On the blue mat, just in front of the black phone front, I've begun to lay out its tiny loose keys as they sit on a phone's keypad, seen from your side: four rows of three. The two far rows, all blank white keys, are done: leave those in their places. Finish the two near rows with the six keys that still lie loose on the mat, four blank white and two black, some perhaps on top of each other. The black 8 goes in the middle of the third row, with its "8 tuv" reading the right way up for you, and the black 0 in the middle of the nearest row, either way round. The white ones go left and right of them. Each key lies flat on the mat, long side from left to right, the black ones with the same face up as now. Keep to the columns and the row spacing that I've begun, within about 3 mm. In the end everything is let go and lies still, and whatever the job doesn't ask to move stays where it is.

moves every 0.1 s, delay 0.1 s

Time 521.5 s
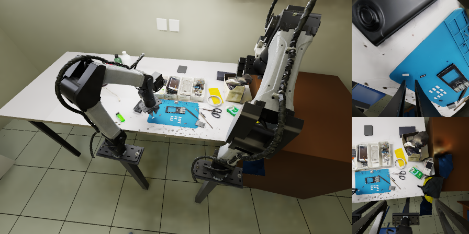C552 R575590357506588547598505479093 L474662373501600503582498558020

L500502499
hold
hold
L498506498498500502506
L496511496495500503506
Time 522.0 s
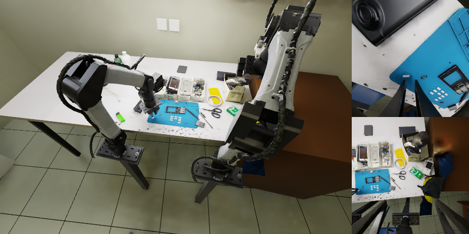C552 R575590357506588547598505479093 L474663372501600502581498558021

L496513495495500504500
L496512495495500503500
L498506497497500502500
L499502499
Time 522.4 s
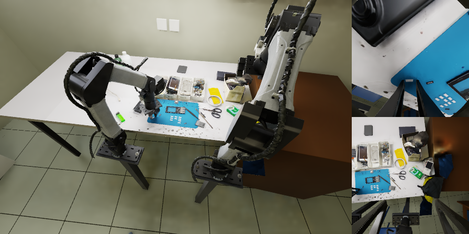C552 R575590357506588547598505479093 L473667371497600497581504558025

hold
hold
hold
L500499500500500500484
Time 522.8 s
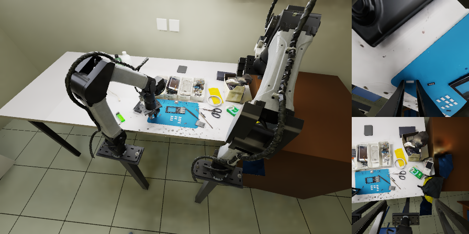C552 R575590357506588547598505479093 L473667371496600496581505558025

L500499500500500500484
L500499500500500500491
hold
hold
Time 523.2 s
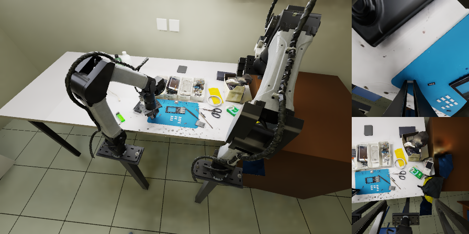C552 R575590357506588547598505479093 L473667371496600496581505558013

hold
L503490505504500497506
L506481509508500495500
L512473510511505492500
L518467510513509491500
L540473501509531495500
L561480492506551499500
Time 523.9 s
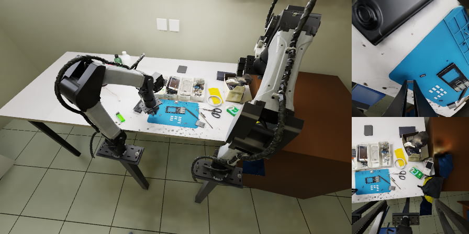C552 R575590357506588547598505479093 L476661372502600504584496555013

L569496481502563504500
L563511474499564507500
L534519479496544509500
L512519489496525507500
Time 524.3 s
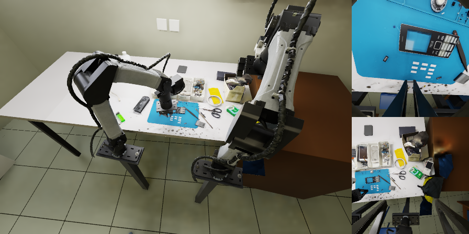C552 R575590357506588547598505479093 L496660365502600504600498499013

L498512498497511505500
L497507501498505503500
L498505501499503502500
L499504502
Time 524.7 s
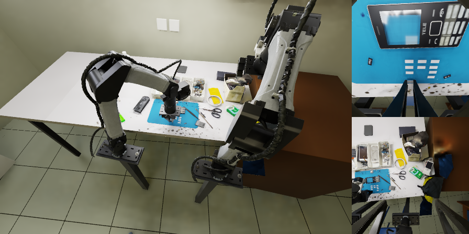C552 R575590357506588547598505479093 L497665363495600500599505485013

L500502502
L501501503
L501501502
L501501503
L501501503
L501501503
L501500503
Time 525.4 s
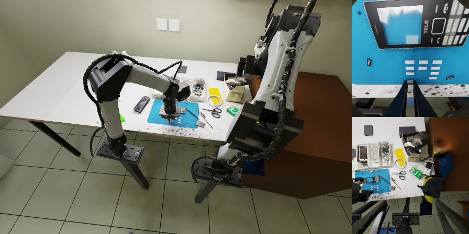C552 R575590357506588547598505479093 L497666363494600499599506484013

L501499502
L501499502
hold
hold
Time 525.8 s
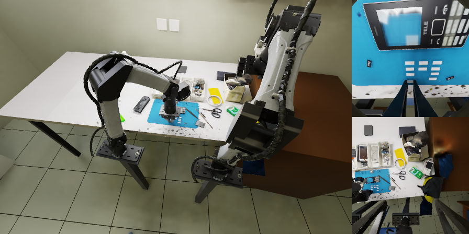C552 R575590357506588547598505479093 L497666363495600500598505483013

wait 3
L501499500499500500514
L501499500500500500506
L504490503502500497500
L506482504503500494500
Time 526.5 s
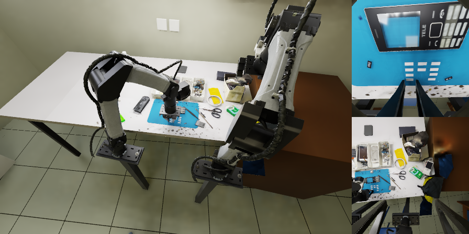C552 R575590357506588547598505479093 L497666363495600500599505484021

L517474504505494491500
L527467504506487489500
L553480495501467492500
L573497485495449497500
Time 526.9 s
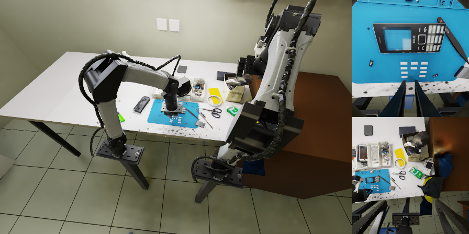C552 R575590357506588547598505479093 L503659366502600505600498491020

L554514483492456502500
L520525486492469506500
L491517491494481506500
L490507496496488504500
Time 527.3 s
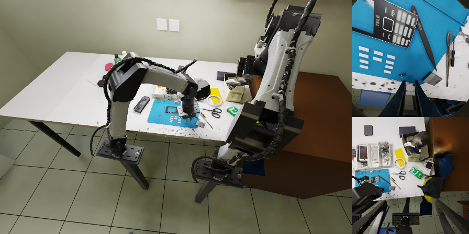C552 R575590357506588547598505479093 L521662362503600502597497523020

L492505495497493503500
L493505494497496503500
L493505494498497503500
L493505494498498503500
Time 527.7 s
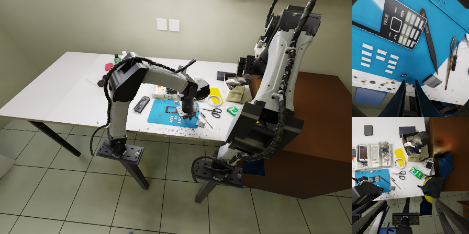C552 R575590357506588547598505479093 L520662362502600501595498530020

L494505495498499503500
L495505495498500502500
L496504496
L498503497
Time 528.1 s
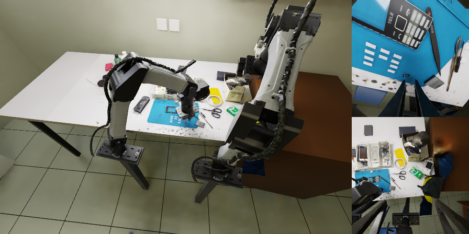C552 R575590357506588547598505479093 L519663361500600500595500531020

L500501498
hold
hold
L500505499499500501506
L498511498498500503506
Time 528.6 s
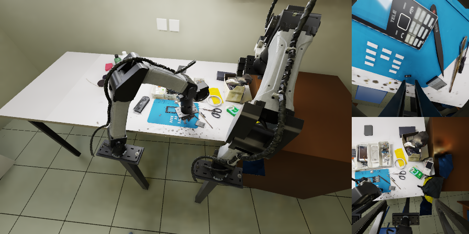C552 R575590357506588547598505479093 L518663361499600500595501531021

L497513498498500504500
L498511498498500503500
L500505499
hold
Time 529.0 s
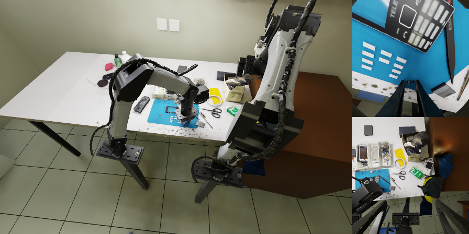C552 R575590357506588547598505479093 L517667360495600497595505531025

hold
hold
L501500500500500500484
L501500500500500500484
L502500501500500499491
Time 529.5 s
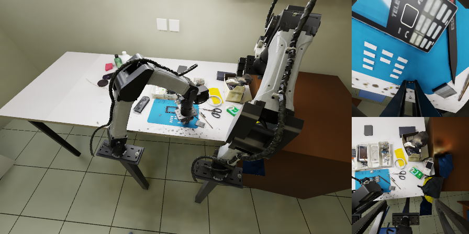C552 R575590357506588547598505479093 L517667360494600497595506531016

L503500502
L503500502
L503500501
L507491502502500496506
L510482504503500493500
L503473507505507491500
L497465509506513489500
L471472509506534494500
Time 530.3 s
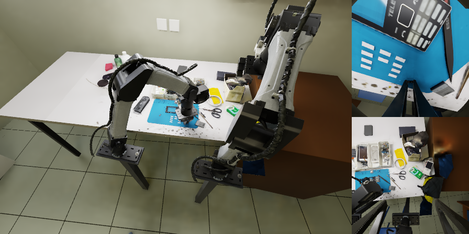C552 R575590357506588547598505479093 L518666360498600498596503529013

L448485510505551499500
L453501506502543504500
L472509502500530505500
L492507500500518503500
